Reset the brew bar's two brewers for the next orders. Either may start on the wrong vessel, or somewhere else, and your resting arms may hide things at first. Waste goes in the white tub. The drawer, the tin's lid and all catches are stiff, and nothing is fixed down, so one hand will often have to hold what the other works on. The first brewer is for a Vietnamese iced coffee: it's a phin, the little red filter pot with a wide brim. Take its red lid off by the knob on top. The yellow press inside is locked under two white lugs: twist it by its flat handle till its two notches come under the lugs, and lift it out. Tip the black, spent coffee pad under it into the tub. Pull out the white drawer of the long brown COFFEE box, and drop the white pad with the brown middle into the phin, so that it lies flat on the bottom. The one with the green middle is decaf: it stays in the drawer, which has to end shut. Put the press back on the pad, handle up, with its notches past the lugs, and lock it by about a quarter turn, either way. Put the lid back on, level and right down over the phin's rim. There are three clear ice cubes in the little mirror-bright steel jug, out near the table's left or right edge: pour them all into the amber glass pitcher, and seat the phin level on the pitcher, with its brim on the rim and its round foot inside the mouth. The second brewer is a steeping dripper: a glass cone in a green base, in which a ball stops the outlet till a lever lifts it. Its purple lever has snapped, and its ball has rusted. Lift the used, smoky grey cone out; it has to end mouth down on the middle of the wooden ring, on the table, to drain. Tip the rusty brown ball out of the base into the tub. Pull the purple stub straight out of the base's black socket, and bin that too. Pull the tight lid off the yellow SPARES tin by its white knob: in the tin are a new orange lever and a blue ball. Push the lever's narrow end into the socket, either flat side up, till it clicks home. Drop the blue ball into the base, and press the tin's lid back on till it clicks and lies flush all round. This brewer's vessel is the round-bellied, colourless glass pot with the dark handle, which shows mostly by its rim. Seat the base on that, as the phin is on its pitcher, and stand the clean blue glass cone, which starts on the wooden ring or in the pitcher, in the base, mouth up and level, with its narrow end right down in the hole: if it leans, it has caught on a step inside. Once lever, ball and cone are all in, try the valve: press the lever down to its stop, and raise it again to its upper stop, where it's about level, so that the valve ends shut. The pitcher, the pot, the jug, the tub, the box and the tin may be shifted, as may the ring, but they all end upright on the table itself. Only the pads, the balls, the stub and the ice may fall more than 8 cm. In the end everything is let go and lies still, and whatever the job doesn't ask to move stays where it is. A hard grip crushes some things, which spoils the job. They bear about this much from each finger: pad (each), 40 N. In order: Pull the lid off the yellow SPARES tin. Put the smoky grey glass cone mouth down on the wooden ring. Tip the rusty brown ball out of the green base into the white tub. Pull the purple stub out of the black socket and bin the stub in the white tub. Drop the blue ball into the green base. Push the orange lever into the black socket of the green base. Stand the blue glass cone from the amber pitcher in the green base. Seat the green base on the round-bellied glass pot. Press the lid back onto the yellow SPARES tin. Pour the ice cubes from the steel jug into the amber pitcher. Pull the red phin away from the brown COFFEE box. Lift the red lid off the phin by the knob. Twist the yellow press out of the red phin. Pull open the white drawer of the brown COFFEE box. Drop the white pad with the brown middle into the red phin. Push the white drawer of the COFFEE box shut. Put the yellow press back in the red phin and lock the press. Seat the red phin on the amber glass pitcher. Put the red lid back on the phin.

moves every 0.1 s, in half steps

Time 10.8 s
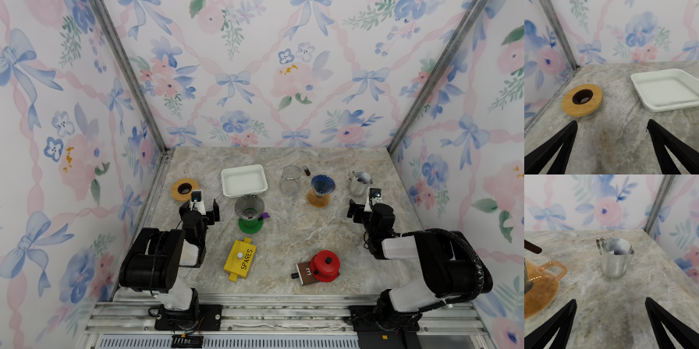C551 R605701378513538591599496488093 L446697374489525596599506510093

L517466476492504499490
L536430451482510500490
L553410425474514499484
L563430409462516501489
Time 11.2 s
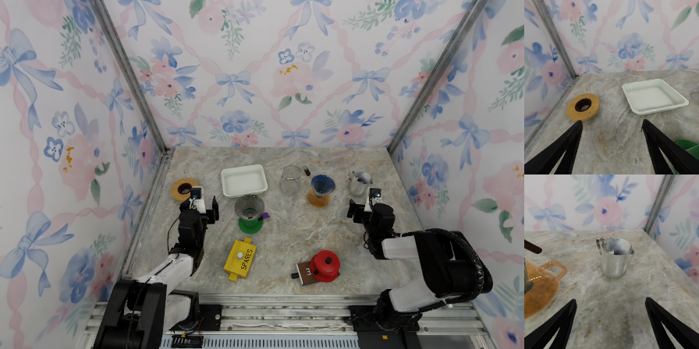C551 R605701378513538591599496488093 L452679368495522597600505503077

L555496408444514503482
L546544405434512505487
L538556406436510506492
L521542431452504506500
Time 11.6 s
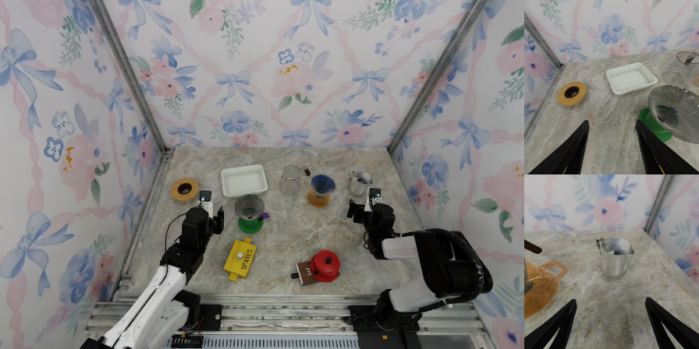C551 R605701378513538591599496488093 L462679355506544590599506491062

L521524433462502505488
L525516432468502502488
L538508420468508502493
L521498443478502501500
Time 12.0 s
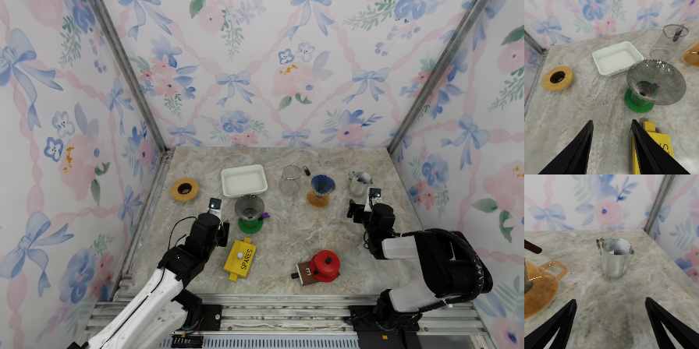C551 R605701378513538591599496488093 L469682345512558580598506482050

L515506444478500501490
L518516439476500501490
L531520427472504502494
L519508447480500501500
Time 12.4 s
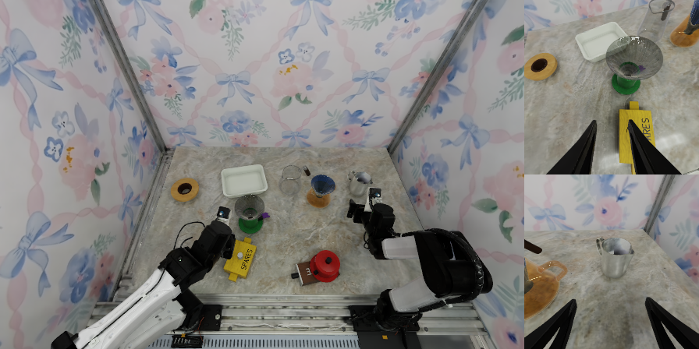C551 R605701378513538591599496488093 L476685335517568571596503474041

L512516454482496500495
L514528454482496500495
L521538447482498502500
L515532460484498502500
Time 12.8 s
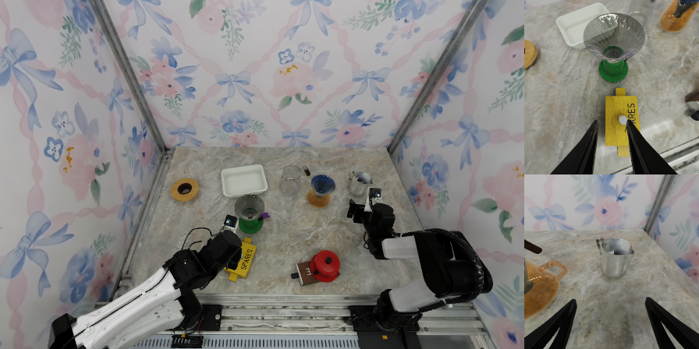C551 R605701378513538591599496488093 L481689327521574564595500469037

L502536469486494504500
L497538476488492504500
L497542476491494505500
L497538478493496505500
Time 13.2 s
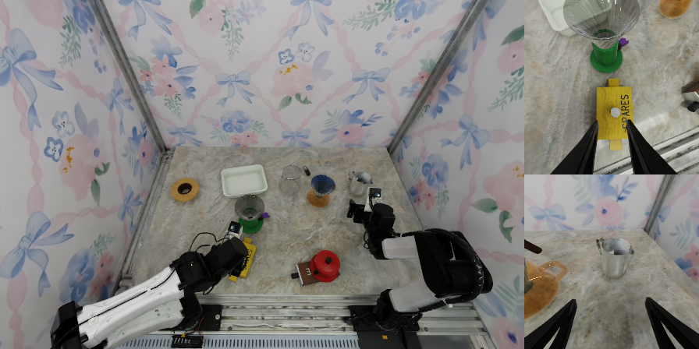C551 R605701378513538591599496488093 L483694322522578559595498468037

L496530484495496505500
L497524490497494504500
L497520492497496504500
L499518492
